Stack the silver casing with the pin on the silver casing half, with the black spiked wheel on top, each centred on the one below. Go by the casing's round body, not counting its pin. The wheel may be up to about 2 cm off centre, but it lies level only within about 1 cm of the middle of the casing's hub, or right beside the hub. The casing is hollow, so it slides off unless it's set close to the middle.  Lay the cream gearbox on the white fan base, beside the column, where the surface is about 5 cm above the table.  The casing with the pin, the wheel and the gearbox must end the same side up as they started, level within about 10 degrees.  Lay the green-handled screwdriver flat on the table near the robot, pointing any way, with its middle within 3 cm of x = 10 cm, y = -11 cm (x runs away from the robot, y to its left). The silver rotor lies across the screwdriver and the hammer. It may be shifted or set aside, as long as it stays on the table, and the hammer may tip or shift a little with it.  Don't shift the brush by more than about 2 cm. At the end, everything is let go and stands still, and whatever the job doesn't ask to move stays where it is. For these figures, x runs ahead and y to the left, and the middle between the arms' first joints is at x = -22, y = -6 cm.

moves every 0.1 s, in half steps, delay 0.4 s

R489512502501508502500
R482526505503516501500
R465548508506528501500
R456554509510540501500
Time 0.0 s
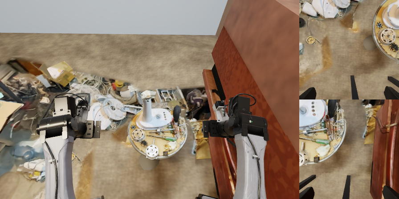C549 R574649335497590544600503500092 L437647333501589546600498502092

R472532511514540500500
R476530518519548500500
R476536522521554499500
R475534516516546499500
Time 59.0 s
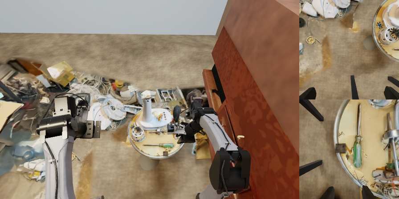C549 R542688342458591498497501600038 L437647333501589546600498502092

done
